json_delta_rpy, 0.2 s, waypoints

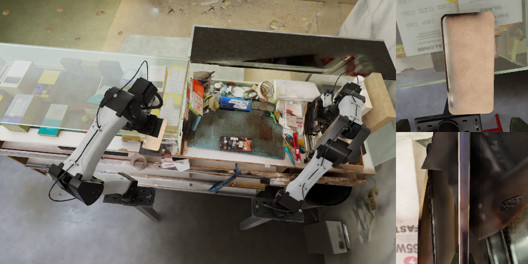R 416 -501 77, 27 5 -96, -9 -99 -8, 6. L 195 234 246, 20 -3 -98, -16 -99 0, 87. Camera -182 26 982, 46 2 -89, 9 -100 2

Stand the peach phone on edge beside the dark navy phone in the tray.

{"right": {"position": {"x": -3.0, "y": 1.6, "z": -4.9}, "rotation": {"roll": 0.7, "pitch": 1.4, "yaw": 0.2}, "grip": 0.00}, "left": {"position": {"x": -11.4, "y": -8.9, "z": -31.8}, "rotation": {"roll": 0.0, "pitch": 0.4, "yaw": 1.9}, "grip": 0.95}}
